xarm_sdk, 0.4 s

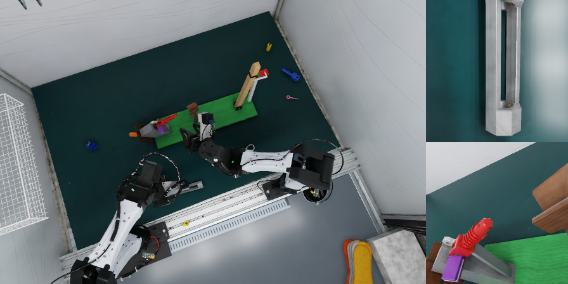R 310 -3 155, 88 36 -31, 15 -83 -53, 56. L 131 141 60, -3 -34 -94, -100 9 0, 51. Camera 9 12 1093, 23 -8 -97, -34 -94 0
right.set_servo_cartesian([310.3, -2.6, 154.9, -120.7, -52.0, -42.8])
right.set_gripper_position(522)
left.set_servo_cartesian([130.8, 141.4, 59.7, -179.8, -20.1, -95.1])
left.set_gripper_position(477)

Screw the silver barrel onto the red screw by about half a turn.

right.set_gripper_position(525)
left.set_servo_cartesian([129.1, 134.7, 36.8, -180.3, -20.0, -95.1])
left.set_gripper_position(480)
